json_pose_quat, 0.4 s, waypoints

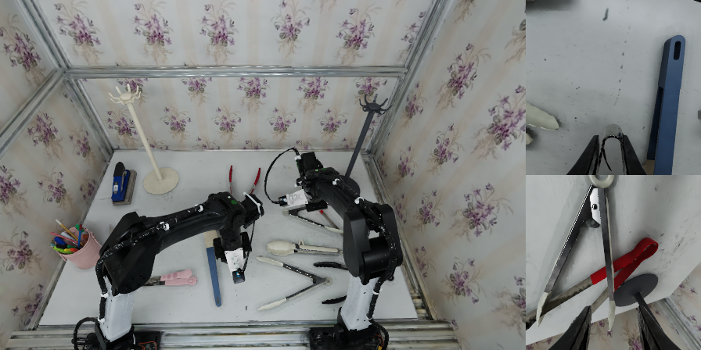R 419 -261 100, 38 -22 -90, 92 15 36, 42. L 212 10 72, -17 -3 -99, -24 97 1, 21. Camera -136 -58 891, 65 -2 -76, -2 -100 2
{"right": {"position": [0.419, -0.261, 0.100], "rotation": [0.222, 0.651, 0.724, 0.049], "gripper": 0.042}, "left": {"position": [0.212, 0.010, 0.072], "rotation": [0.086, 0.123, -0.989, 0.004], "gripper": 0.021}}

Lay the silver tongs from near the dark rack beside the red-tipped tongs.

{"right": {"position": [0.433, -0.270, 0.047], "rotation": [0.212, 0.645, 0.733, 0.043]}, "left": {"position": [0.212, 0.010, 0.020], "rotation": [0.088, 0.126, -0.988, 0.005], "gripper": 0.000}}
